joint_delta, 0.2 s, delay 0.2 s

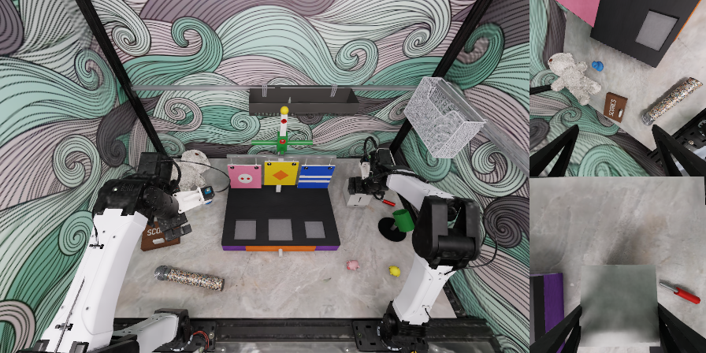R joints -4 115 86 -35 -1 -1, 479 -331 82, 45 -2 -89, -4 -100 0, 86. L joints -2 72 84 -77 -2 64, 266 297 258, 41 2 -91, -83 -39 -38, 96. Camera -55 59 792, 65 0 -76, 0 -100 0

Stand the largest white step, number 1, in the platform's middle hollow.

R584299433387539568493 L500500500500500500501
